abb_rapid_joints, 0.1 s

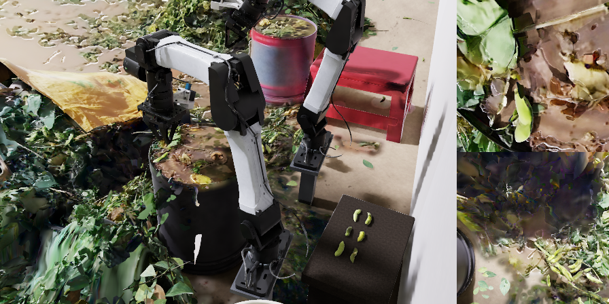R joints -12 76 96 -83 -5 -11, 273 -274 504, 47 0 -88, 0 -100 0, 94. L joints -22 105 103 -87 0 80, 312 103 383, 1 1 -100, -97 22 -1, 25. Camera -196 923 1048, 30 -74 -60, -93 -38 0
T_ROB_R: MoveAbsJ [-12.1,75.9,96.4,-82.9,-5.4,-11.3], vmax, fine, tool0;
T_ROB_R: g_MoveTo 94.4;
T_ROB_L: MoveAbsJ [-22.3,104.7,102.5,-87.2,-0.3,80.4], vmax, fine, tool0;
T_ROB_L: g_MoveTo 24.9;

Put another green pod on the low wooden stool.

T_ROB_R: g_MoveTo 94.6;
T_ROB_L: MoveAbsJ [-20.5,107.6,105.8,-88.7,-0.1,85.8], vmax, fine, tool0;
T_ROB_L: g_MoveTo 25.1;
